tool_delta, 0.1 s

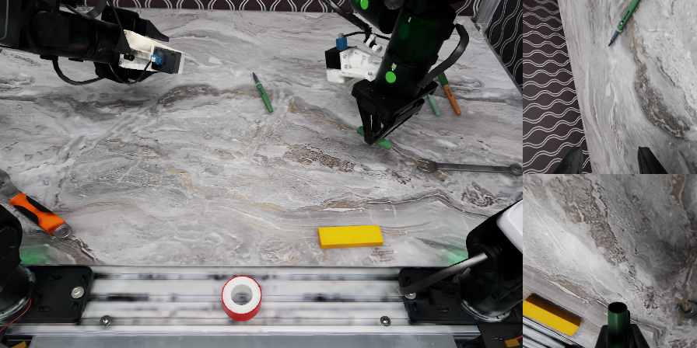R 177 392 404, -6 100 0, 77 5 64, 15. L -162 368 560, 54 56 63, -21 81 -54, 43. Camera 489, 2 77 64, 100 -3 0

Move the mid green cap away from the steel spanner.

R527424507492500555485 L500500500500500500501
